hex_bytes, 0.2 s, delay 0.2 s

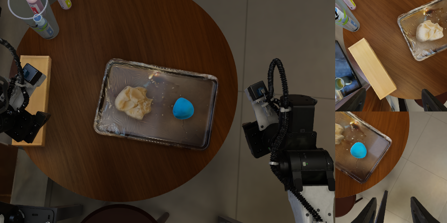R 196 912 150, -19 87 45, 91 0 41, 48. L -292 883 180, 27 89 38, 81 0 -58, 78. Camera 1091, 0 98 19, 100 0 0

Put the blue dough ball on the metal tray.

80080080080080080078B8008008008008008002A0
